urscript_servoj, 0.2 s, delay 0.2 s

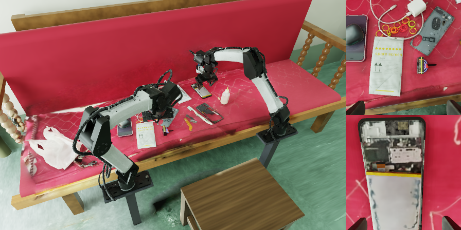R joints 23 137 119 -64 4 20, 461 -214 48, 15 -1 -99, 5 -100 2, 77. L joints -65 70 62 -60 -29 -50, 184 195 193, 57 -9 -81, -17 -98 -1, 84. Camera -549 413 925, 67 -27 -69, -38 -93 0
servoj([0.4034, 2.3904, 2.0745, -1.1199, 0.0647, 0.3462]) # right
rq_move(47) # right
servoj([-1.1397, 1.2275, 1.0877, -1.0543, -0.5028, -0.8648]) # left
rq_move(27) # left

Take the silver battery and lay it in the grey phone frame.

servoj([0.4422, 2.1143, 1.8508, -0.9591, 0.1507, 0.3620]) # right
rq_move(46) # right
